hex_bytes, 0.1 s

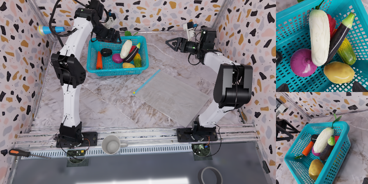R 178 630 629, -83 25 50, 53 65 55, 90. L -129 657 671, 44 85 28, 85 -29 -44, 76. Camera 842, 0 88 47, 100 0 0

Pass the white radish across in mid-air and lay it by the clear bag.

8008008008008008000008047FF80280680080923A
